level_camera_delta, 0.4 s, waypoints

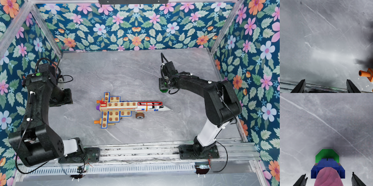R 168 799 541, -2 87 49, 100 0 4, 63. L -366 705 362, -4 99 13, 98 1 20, 54. Camera 877, 1 86 51, 100 -1 0

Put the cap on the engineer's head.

R550418460498498497494 L500500500500500500499
